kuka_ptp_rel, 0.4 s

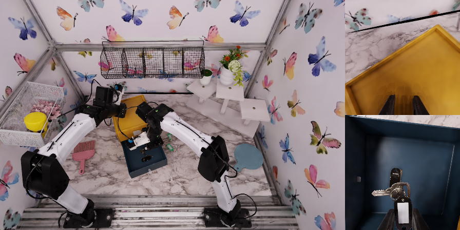R joints 49 119 117 -78 -13 -69, 266 47 176, -6 30 -95, 89 45 8, 21. L joints -16 95 84 -33 0 0, 451 186 237, 70 -18 -69, -25 -97 -1, 21. Camera -117 -62 893, 62 0 -78, 0 -100 0

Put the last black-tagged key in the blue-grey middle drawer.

R: PTP_REL {A1 1.08, A2 6.25, A3 2.18, A4 1.54, A5 0.34, A6 0.85}
R: GRIP(19.1)
L: PTP_REL {A1 0.05, A2 -0.03, A3 -0.06, A4 0.07, A5 0.16, A6 -0.07}
L: GRIP(19.8)
